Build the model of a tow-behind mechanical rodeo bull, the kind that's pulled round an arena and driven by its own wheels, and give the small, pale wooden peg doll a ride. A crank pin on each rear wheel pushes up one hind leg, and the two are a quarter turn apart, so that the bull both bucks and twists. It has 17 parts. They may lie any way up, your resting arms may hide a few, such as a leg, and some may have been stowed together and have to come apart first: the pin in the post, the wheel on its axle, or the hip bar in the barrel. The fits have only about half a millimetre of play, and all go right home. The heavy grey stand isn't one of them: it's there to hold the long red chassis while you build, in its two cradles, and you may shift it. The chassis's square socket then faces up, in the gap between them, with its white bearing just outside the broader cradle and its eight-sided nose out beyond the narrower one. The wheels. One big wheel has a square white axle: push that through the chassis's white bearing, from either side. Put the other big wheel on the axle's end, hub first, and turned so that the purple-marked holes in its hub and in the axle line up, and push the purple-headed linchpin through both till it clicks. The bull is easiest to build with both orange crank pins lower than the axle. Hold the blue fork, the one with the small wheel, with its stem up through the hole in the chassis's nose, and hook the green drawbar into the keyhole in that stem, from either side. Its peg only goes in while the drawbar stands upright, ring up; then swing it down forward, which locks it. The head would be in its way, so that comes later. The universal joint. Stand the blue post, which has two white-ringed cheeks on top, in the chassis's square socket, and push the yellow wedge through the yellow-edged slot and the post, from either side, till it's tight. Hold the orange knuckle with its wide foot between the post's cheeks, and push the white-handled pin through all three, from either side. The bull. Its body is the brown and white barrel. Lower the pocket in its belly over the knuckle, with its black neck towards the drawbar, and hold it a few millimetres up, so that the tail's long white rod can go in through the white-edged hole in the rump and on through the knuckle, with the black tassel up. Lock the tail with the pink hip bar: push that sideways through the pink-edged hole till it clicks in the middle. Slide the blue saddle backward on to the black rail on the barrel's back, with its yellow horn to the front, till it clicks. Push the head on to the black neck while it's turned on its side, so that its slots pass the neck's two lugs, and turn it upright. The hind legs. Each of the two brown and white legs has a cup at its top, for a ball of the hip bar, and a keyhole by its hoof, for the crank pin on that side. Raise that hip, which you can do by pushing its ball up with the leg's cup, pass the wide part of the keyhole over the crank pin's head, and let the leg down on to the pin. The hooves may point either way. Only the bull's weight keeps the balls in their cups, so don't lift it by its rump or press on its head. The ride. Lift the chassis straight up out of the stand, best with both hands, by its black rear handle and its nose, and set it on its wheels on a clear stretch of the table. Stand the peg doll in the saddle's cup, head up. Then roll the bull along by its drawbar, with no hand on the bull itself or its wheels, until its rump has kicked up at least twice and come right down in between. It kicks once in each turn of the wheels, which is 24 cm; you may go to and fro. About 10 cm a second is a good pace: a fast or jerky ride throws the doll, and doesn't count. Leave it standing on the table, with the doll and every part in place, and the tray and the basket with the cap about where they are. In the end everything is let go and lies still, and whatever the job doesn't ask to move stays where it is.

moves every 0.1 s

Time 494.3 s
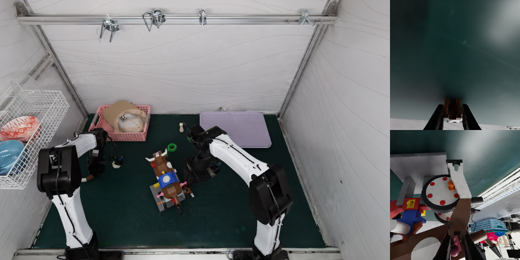C549 R493683339453583470546494412018 L383721372467594489535501406021

R500474501494499506490
R500477501493499506490
R501485504496500504490
R500491506500500503490
R500492505
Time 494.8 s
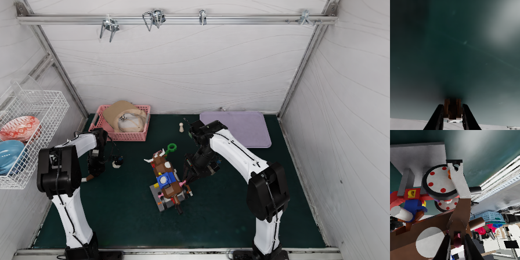C549 R493679340450580466547491412018 L383721372467594489535502406021

R500493505502500502490
R500493505502500502490
R500493505502500502490
R500493505502500502490
R500493505502500502490
R500493505
R501496503
R501498502
